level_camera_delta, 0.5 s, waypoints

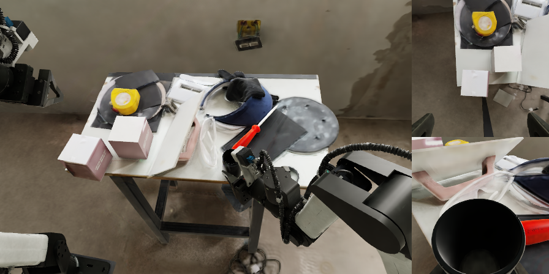R 13 682 376, -61 28 74, 77 -1 64, 49. L -375 396 404, 9 88 46, 98 0 -18, 94. Camera 710, -7 82 57, 100 9 0

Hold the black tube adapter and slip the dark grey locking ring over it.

R502486500500500501490 L516505497502505498500
